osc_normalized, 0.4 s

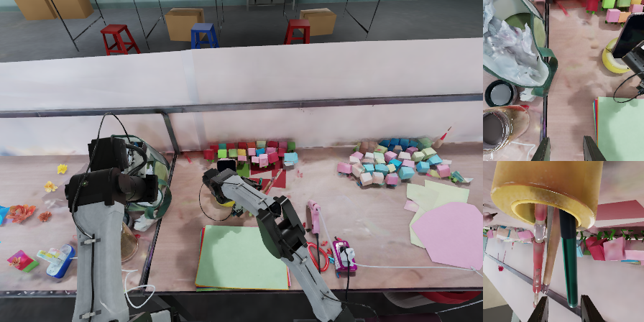R 464 -36 112, 56 -67 -49, 70 69 -15, 29. L 303 277 332, 58 2 -82, 0 -100 -2, 30. Camera -78 12 860, 67 1 -74, -1 -100 -2

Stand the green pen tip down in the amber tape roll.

[-0.083, 0.117, 0.019, 0.007, -0.002, 0.001, 0.35, 0.000, 0.000, 0.000, 0.000, 0.000, 0.000, 0.35]
